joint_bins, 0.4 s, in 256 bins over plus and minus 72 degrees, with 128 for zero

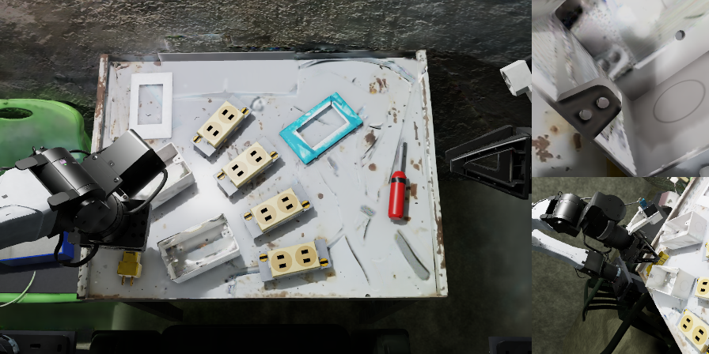R joints 10 64 42 -19 -74 20, 217 -199 903, 4 98 -17, 49 -17 -85, 56. L joints -45 90 51 -50 0 -41, 177 224 691, 1 -1 -100, -7 -100 1, 44. Camera -1 -8 1504, 31 4 -95, 1 -100 -3

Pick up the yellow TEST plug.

128 128 128 128 128 128 150 128 131 125 133 128 128 119
